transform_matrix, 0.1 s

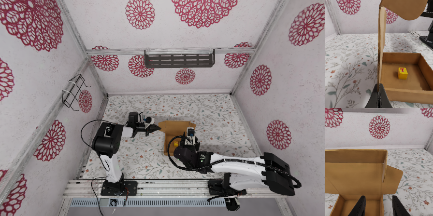R 242 -94 197, 97 -8 -23, -7 -100 2, 39. L 334 76 110, 2 -99 -14, -100 -1 -5, 2. Camera -126 41 891, 63 1 -78, -1 -100 -2
right matrix: 0.227 -0.074 0.971 0.242 0.002 -0.997 -0.076 -0.094 0.974 0.020 -0.226 0.197; gripper: 0.039
left matrix: -0.044 -0.999 0.018 0.334 -0.140 -0.012 -0.990 0.076 0.989 -0.046 -0.140 0.110; gripper: 0.002

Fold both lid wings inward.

right matrix: 0.167 -0.117 0.979 0.243 -0.050 -0.993 -0.111 -0.098 0.985 -0.030 -0.171 0.213; gripper: 0.040
left matrix: -0.007 -1.000 0.013 0.331 -0.150 -0.012 -0.989 0.075 0.989 -0.009 -0.150 0.103; gripper: 0.000
